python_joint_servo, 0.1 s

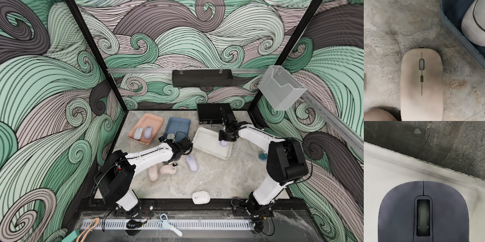R joints 14 104 71 -40 6 18, 385 -232 86, 32 -3 -95, -10 -99 0, 58. L joints -47 95 62 -53 -29 -83, 263 144 94, 41 29 -87, 59 -81 1, 72. Camera -60 56 796, 65 0 -76, 0 -100 0
right.servo_j([0.253, 1.807, 1.236, -0.700, 0.109, 0.307])
right.gripper.move(0.058)
left.servo_j([-0.812, 1.663, 1.079, -0.921, -0.513, -1.442])
left.gripper.move(0.072)

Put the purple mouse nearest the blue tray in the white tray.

right.servo_j([0.248, 1.832, 1.165, -0.604, 0.101, 0.288])
right.gripper.move(0.052)
left.servo_j([-0.742, 1.730, 1.034, -0.787, -0.511, -1.356])
left.gripper.move(0.073)
